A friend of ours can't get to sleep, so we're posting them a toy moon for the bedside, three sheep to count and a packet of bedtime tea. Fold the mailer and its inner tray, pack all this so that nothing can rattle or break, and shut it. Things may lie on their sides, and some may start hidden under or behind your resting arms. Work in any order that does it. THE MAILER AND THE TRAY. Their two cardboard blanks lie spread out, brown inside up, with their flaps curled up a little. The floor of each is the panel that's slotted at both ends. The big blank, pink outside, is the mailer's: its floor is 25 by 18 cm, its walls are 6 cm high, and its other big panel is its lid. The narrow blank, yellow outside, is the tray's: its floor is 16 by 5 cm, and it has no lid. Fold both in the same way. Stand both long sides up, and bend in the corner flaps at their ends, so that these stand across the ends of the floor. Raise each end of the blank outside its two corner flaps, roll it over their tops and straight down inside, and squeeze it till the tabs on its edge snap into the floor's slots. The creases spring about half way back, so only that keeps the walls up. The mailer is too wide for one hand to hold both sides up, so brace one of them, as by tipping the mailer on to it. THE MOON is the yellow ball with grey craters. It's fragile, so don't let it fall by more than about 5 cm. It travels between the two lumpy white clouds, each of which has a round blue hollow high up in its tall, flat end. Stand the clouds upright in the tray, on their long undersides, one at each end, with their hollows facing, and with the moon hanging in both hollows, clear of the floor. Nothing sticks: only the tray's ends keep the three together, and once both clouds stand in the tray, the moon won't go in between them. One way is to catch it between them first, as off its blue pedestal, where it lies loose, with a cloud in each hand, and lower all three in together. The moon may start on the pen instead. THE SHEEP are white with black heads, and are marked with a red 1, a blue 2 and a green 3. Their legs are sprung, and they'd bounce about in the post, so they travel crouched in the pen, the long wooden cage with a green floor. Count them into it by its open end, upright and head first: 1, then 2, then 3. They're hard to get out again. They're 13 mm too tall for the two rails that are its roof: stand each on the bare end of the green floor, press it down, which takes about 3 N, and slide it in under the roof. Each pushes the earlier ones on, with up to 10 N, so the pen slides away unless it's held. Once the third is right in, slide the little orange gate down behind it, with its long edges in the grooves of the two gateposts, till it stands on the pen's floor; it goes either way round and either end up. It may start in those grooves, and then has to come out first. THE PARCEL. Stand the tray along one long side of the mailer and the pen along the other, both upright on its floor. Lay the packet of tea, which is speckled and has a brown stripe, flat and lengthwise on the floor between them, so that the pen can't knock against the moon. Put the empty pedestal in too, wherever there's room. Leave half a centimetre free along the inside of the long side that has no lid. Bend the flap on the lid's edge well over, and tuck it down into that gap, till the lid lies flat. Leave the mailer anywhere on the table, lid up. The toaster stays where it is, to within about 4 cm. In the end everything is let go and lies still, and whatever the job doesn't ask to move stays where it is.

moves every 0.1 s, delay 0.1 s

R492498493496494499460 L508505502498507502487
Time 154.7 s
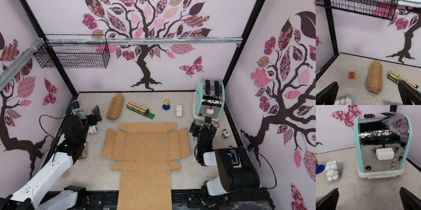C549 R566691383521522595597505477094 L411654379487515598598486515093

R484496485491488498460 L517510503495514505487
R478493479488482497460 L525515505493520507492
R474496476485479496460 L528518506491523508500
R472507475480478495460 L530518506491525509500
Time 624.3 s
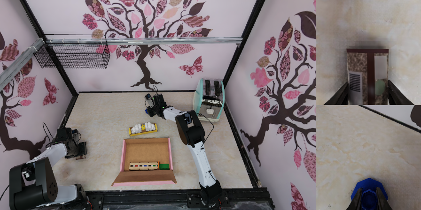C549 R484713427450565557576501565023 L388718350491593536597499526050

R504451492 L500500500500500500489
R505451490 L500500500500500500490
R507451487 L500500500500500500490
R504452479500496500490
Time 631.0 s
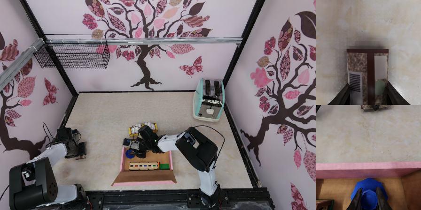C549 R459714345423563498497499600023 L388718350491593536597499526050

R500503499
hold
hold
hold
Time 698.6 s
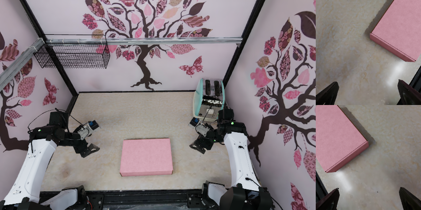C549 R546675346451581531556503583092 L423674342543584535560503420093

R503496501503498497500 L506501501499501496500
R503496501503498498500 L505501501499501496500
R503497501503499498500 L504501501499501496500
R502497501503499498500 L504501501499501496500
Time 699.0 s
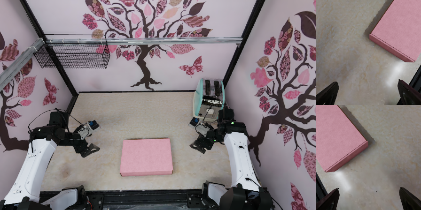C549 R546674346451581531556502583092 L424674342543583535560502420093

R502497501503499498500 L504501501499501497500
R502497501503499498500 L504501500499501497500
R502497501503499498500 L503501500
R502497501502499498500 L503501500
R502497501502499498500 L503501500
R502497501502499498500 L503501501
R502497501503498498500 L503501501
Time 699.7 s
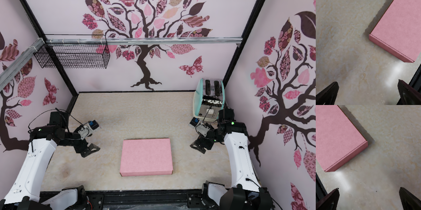C549 R547674346451582531556502583092 L424674342544583534560501420093

R502497501502498498500 L503501500
R501498501 L503500500
R501498501 L502500500
L502500500
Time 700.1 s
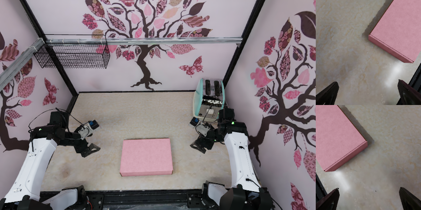C549 R547674346452582532556501583092 L424674342545583534560500420093

L502500500
L502500500
L502500500
hold
hold
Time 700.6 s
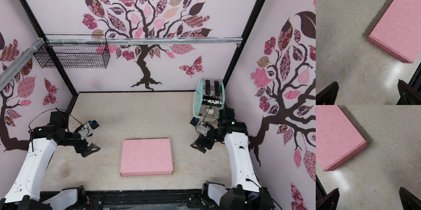C549 R547674346452582532555500583092 L424674342546582534560500420093

hold
hold
hold
hold
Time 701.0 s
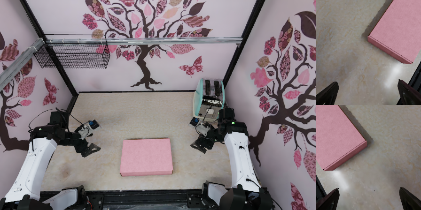C549 R547674346452582532555499584092 L425674342546582533559499420093

hold
hold
hold
hold
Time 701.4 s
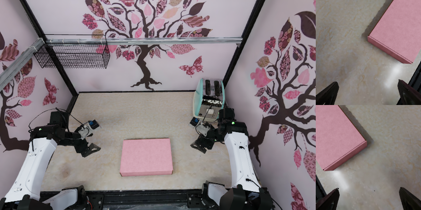C549 R547674346452582532555499584092 L425674342546582533559499420093

done
